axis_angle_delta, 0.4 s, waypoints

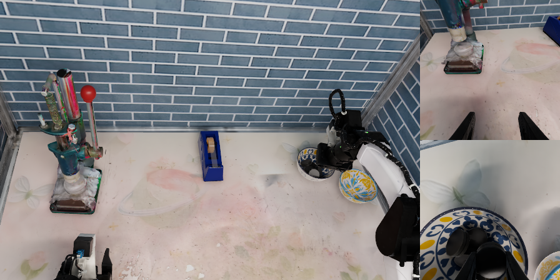R 569 -363 62, 38 -10 -92, -24 -97 1, 33. L 306 302 102, 91 -11 -39, -12 -99 1, 52. Camera 3 194 888, 61 -19 -77, -12 -98 14

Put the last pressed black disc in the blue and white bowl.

right position: 0.9 0.0 -0.5; rotation: -0.07 -0.93 0.36 1.7; gripper: 4.3
left position: 0.1 0.0 0.1; rotation: 0.95 0.01 -0.33 0.3; gripper: 5.2
